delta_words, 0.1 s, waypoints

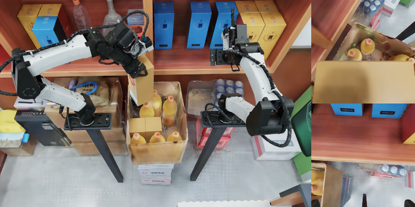R 291 704 702, -5 77 64, 100 0 7, 93. L -67 669 619, 51 81 28, 50 -1 -87, 78. Camera 868, -1 84 55, 100 1 0

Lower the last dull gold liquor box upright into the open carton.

R right 8 up 2 near 4 tipnear 1 cw 1 open 1 L right 40 up 40 tipaway 4 cw 5 tipright 7 close 40
